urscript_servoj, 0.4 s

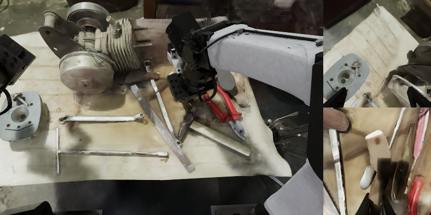R joints 25 103 66 -44 0 6, 316 -80 33, 14 7 -99, 32 -95 -2, 19. L joints 10 68 54 -41 -6 -41, 305 305 163, 54 21 -81, 71 -63 31, 92. Camera 22 2 569, 43 -3 -90, -4 -100 2
servoj([0.4405, 1.7959, 1.1534, -0.7704, 0.0007, 0.1094]) # right
rq_move(205) # right
servoj([0.1759, 1.1921, 0.9498, -0.7188, -0.1103, -0.7215]) # left
rq_move(8) # left

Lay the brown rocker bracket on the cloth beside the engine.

servoj([0.3153, 1.4168, 0.9590, -0.6318, -0.3211, 0.4001]) # right
rq_move(255) # right
servoj([0.1258, 1.0146, 0.9024, -0.6223, 0.4443, -0.9362]) # left
rq_move(6) # left
